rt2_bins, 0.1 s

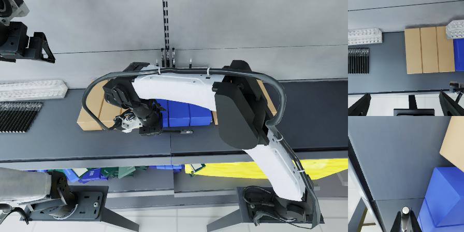R 225 57 51, 12 -19 -97, 99 6 11, 10. L 276 354 303, 46 1 -89, -1 -100 -2, 92. Camera -84 0 557, 59 0 -80, 1 -100 0

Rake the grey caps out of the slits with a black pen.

0 127 130 133 139 123 121 255 128 128 128 128 128 128 0
